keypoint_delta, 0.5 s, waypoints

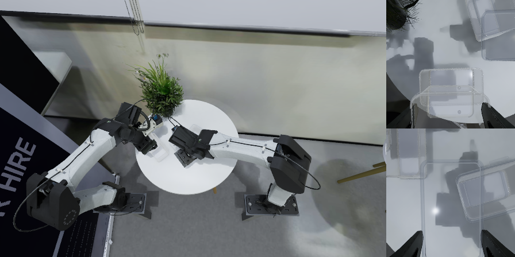R -39 791 323, -23 92 30, 77 -1 64, 71. L -198 765 369, 31 91 26, 63 1 -77, 77. Camera 886, -2 87 48, 100 2 0

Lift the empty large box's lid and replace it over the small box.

R501497501502499503493500497 L511530507496498502502502492
